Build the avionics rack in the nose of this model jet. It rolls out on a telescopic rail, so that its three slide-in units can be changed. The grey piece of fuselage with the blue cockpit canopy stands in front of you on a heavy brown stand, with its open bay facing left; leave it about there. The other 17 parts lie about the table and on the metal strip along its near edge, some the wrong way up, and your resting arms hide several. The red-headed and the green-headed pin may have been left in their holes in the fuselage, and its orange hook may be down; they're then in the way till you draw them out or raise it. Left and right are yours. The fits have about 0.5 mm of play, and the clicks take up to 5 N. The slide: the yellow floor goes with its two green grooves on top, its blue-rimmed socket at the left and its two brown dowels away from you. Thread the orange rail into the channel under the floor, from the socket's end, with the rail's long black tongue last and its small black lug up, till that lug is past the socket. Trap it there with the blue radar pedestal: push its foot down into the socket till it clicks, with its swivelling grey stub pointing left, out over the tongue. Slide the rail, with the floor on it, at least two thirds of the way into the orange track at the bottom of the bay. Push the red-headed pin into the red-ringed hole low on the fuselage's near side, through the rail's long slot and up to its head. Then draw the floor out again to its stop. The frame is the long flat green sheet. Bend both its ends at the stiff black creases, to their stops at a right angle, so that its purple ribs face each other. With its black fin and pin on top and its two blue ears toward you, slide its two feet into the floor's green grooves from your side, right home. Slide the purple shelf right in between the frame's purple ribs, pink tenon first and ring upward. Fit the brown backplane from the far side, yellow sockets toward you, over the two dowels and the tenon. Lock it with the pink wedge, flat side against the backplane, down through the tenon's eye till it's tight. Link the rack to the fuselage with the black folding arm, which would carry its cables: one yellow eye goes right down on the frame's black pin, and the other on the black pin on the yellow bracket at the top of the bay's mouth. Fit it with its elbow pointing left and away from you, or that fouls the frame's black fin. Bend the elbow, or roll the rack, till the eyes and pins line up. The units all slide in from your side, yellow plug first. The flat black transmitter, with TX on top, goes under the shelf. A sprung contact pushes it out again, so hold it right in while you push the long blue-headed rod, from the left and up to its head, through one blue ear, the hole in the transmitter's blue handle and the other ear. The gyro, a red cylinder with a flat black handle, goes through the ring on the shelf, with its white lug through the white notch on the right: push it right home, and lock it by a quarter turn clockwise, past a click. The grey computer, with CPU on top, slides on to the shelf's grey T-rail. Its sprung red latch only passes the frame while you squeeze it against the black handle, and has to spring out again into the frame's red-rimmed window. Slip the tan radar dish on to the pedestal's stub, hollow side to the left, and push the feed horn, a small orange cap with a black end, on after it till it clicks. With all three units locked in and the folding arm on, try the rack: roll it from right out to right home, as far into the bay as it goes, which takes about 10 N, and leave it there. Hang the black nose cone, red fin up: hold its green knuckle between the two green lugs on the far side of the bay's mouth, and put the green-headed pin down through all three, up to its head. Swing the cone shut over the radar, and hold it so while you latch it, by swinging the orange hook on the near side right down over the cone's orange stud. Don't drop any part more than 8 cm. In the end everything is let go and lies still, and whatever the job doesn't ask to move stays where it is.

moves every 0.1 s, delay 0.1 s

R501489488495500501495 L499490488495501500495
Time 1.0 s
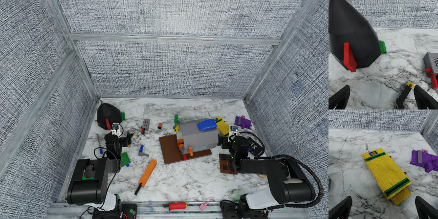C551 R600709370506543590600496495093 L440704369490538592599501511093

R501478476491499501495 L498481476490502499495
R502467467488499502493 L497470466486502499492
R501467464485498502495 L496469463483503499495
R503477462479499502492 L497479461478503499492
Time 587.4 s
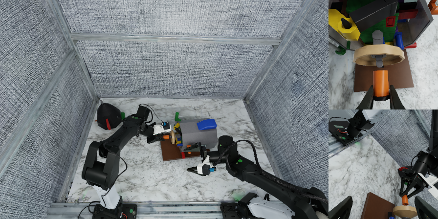C551 R530679319403525497480431570091 L504694357572570506506502400023

L499505502
L499505502
L499505502
L500505501
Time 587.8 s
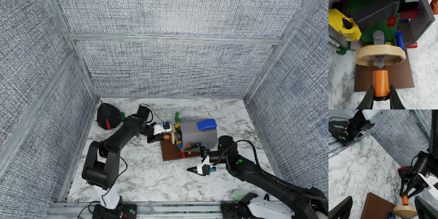C551 R530679319403525497480431570091 L504694357571570507507503400023

L500503501
hold
hold
hold
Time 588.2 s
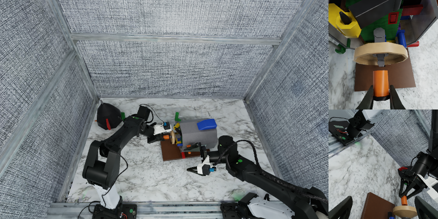C551 R530679319403525497480431570091 L504695357570571507507503400023

hold
L503500499
L505500499500500501490
L505500499
L503500500
L502500502
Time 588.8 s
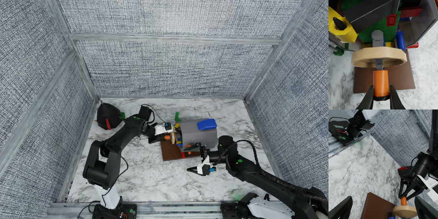C551 R530679319403525497480431570091 L506695357570571506506503400023

L502500502
L502499501
L502499501
L502499501
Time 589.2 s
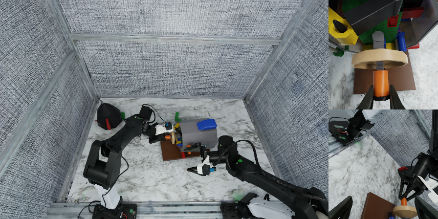C551 R530679319403525497480431570091 L506695357569572507507503400023

L503499501
L504500501
L504500501
L502500501
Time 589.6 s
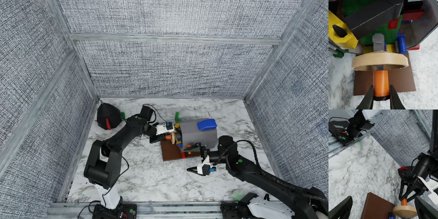C551 R530679319403525497480431570091 L507695357569572507507503400023

hold
hold
hold
L504499501
L508499501501499499490
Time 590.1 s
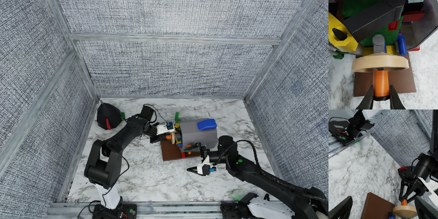C551 R530679319403525497480431570091 L508695357569572507507503400023

L509498501
L509497501501500498490
L509497500502501498490
L510495500502502497490
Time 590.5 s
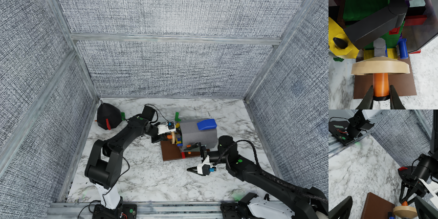C551 R530679319403525497480431570091 L509695357569572507508503400023

L511494500503503497490
L512493500504504496490
L513492500504504496490
L515491500504505495490
L517490500505505494490
L519489500505505494490
L520488500506506493490
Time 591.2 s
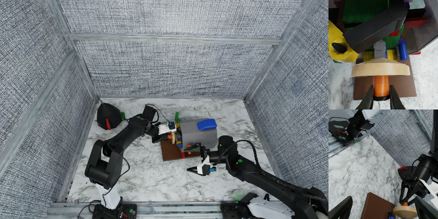C551 R530679319403525497480431570091 L510695357569572508508503400023

L522486500506507493490
L523485499507507492490
L523485498506507492490
L522486498506507492490
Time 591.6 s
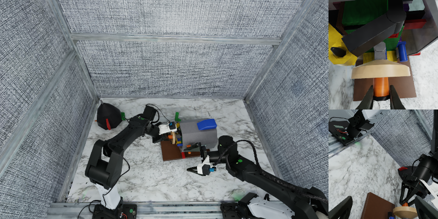C551 R530679319403525497480431570091 L511694357569572507508503400023

L522487499507507492490
L522487499507507492490
L522488500507507492490
L522487501507507492490
L522486502507507492490
L522485502507507492490
L522485501507507492490
L522484500507507492490
L522484499507507492490
L522485499507507492490
L522486498507507492490
L522486499507507492490
L522486500507507492490
L522486500507507492490
L522486500507507492490
L522486500507507492490
L522486500507507492490
L522486500507507492490
L522486500507507492490
L522486500507507492490
L522486500507507492490
L522486500507507492490
L522486500507507492490
L511493500503503496490
L503498500501500499490
L501500500500499500490
hold
L502499500
L502499499501501499519
L502499500501501499519
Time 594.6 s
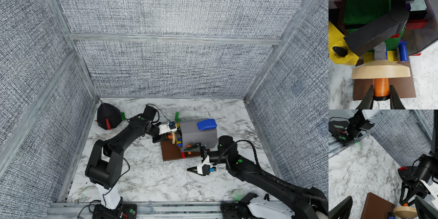C551 R530679319403525497480431570091 L511695358569572508509502400024

L502499499501501499517
L502499499
hold
hold
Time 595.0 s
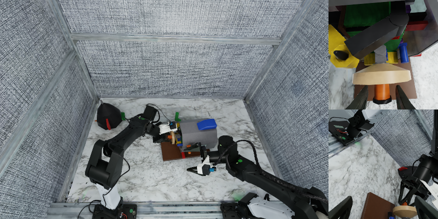C551 R530679319403525497480431570091 L511694358569572508508503400041

L493494498
L487488497
L482482496
L479475495
L484475496
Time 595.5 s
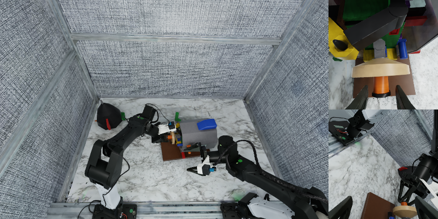C551 R530679319403525497480431570091 L508694358568573507509502400041

L491478494501502498500
L497484493501502498500
L498487494
L498488495
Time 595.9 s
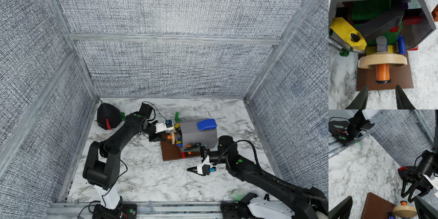C551 R530679319403525497480431570091 L506691357568573507509502400041

L499487496
L499488497
L499491499
L499496500
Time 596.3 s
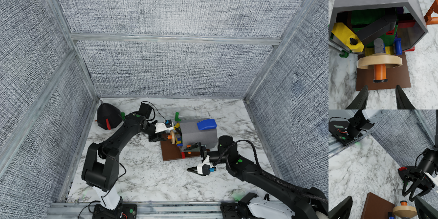C551 R530679319403525497480431570091 L506688356569572507508503400041

hold
hold
hold
R504488522491511498488
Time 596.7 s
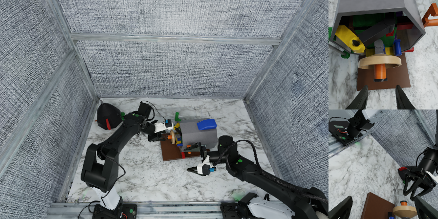C551 R530679319403525497480431570091 L506688356570571507508503400041

R507477544481523496488
R510466563473532494481
R512465570468537493487
R515473570463539492481
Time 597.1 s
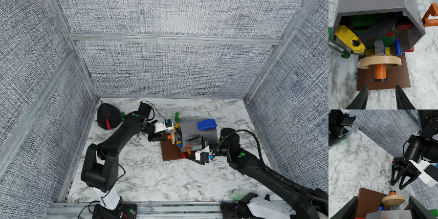C551 R531668334405528515496443582068 L506688356570571507508503400041

R517480568460540491487
R515490569459541491482
R513498569459541490488
R503525567460538489484
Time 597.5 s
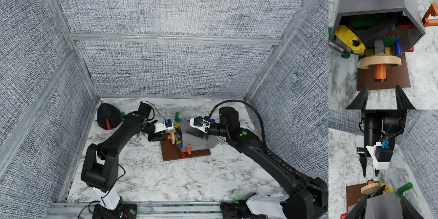C551 R532658357418544536526473593044 L506688356570571507508503400041

R495545565462534488490
R493553551468528488494
R492547538475522490500
R497523518486514494500
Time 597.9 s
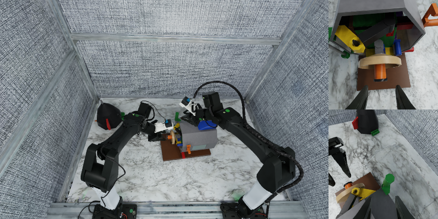C551 R529670375434564539549497587034 L506688356570571507508503400041

R500503507494509497500
R502494501498505499500
R500493501
R498493501
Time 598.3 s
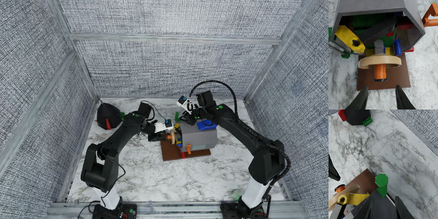C551 R529675378441571538556503583034 L506688356570571507508503400041

R498493501
R498494501
R499497501
hold
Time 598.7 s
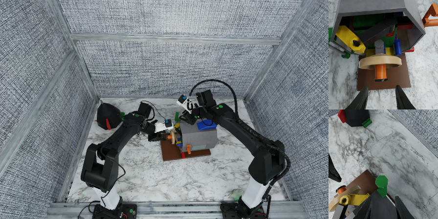C551 R529674378441571539557502582034 L506688356570571507508503400041

hold
R495503502
R491507504
R492507504
R491509507
R492508509501500501500
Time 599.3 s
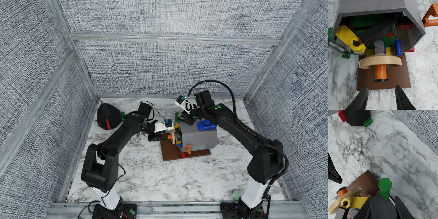C551 R527675378442572538557503582034 L506688356570571507508503400041

R491507509
R492504508502499502500
R493504507502499502500
R493504508502500502500
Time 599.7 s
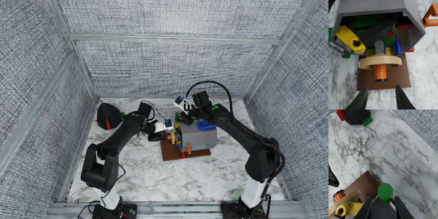C551 R526677379441572538557503582034 L506688356570571507508503400041

R492505508
R491507508
R493505507
R495505505
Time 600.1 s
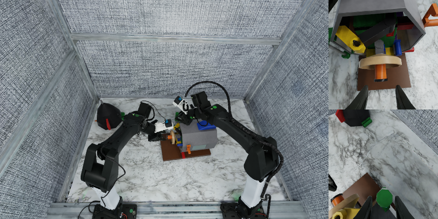C551 R524678380441571538557503582034 L506688356570571507508503400041

R497504504
R497504503
R497504503
R497504503
R498504503
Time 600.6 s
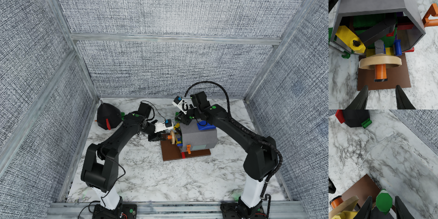C551 R524678381440570539557503582034 L506688356570571507508503400041

R499503502
R500503500
R500503499
R500503499
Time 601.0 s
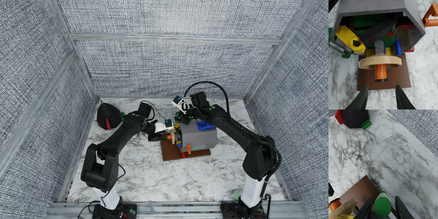C551 R523679381440570540557503582034 L506688356570571507508503400041

R500503499
R500502499
R501502499
R500502499
R500502499
R501502499
R500502499
R500502499
R500502499
R501502499
R501502499
R500502499
R500502499
R500502499
R501502499
R500502499
R501502499500500499495
R500502499500500499495
R501502499500500499490
R502501500500500499490
R502501500500500500490
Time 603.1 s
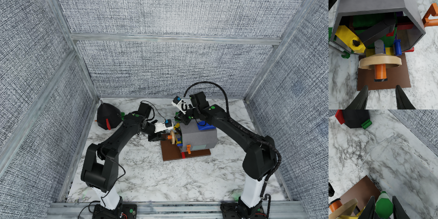C551 R523679381440570539557503582024 L506688356570571507508503400041

R502500500500500500490
R502499500500500500491
R501499500500500500495
R501499500500500500495
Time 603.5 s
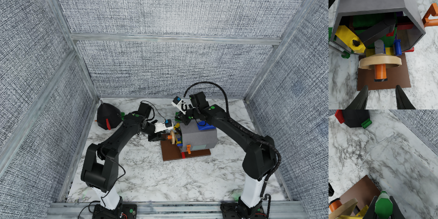C551 R523679381440570539557503582018 L506688356570571507508503400041

R501499500500500500495
R501499500500500500505
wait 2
R500496500501500501500
R499494501
R499491502503500502500
R498488502503500502500
R498485503504500503500
R497483504505500503500
R497480504505500504500
R497477504506500504500
R497476505506500504500
R497473504506500504500
R497471504505500504500
R497469504505500504500
R497467503505500503500
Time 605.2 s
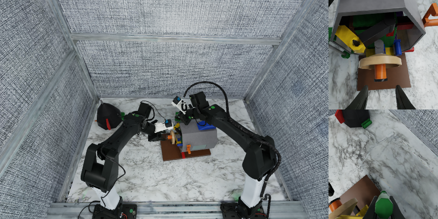C551 R523679381440570539557502582018 L506688356570571507508503400041

R497468503505500503500
R498469503504500503500
R498471503504500503500
R498472503504500503500
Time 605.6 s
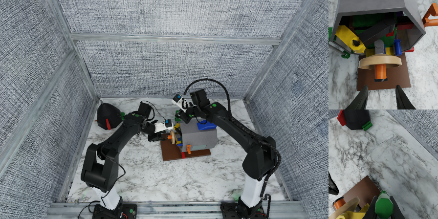C551 R523675381440570539557502582018 L506688356570571507508503400041

R498475502504500503500
R498475502503500503500
R498474502503500502500
R498474502503500502500
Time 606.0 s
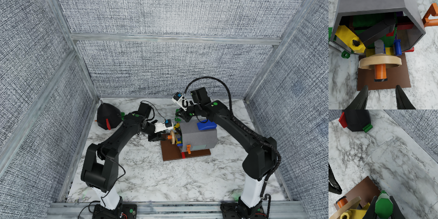C551 R523672381440570539556502583018 L506688356570571507508503400041

R498476502503500502500
R499479502502500502500
R498480502
R499479502
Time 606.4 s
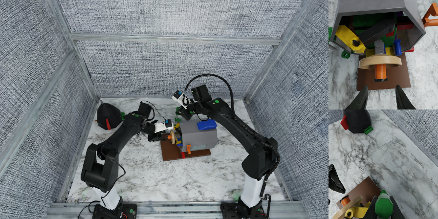C551 R523668381440570539556502583018 L506688356570571507508503400041

R499478501
R499478501
R498478501
R498478501501500502500
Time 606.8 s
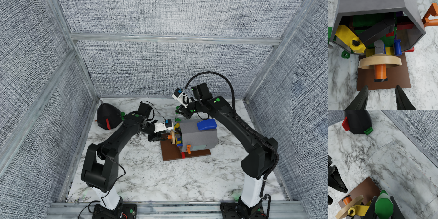C551 R523665381440570539556502583018 L506688356570571507508503400041

R498479501
R498479501
R499480500
R499480500
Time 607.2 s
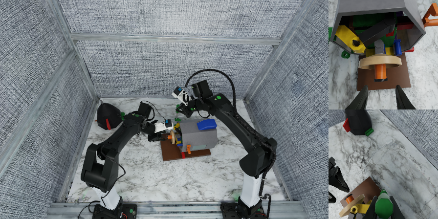C551 R523663381441571539556502583018 L506688356570571507508503400041

R499479500501500502500
R499478500
R499480499
R499481499
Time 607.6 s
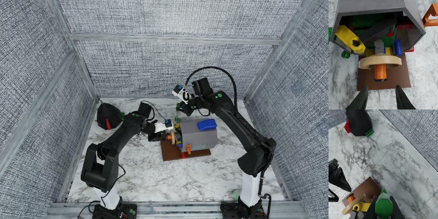C551 R523660381441571538556502583018 L506688356570571507508503400041

R499481500501501502500
R499481500
R498484501
R498486502502501502500
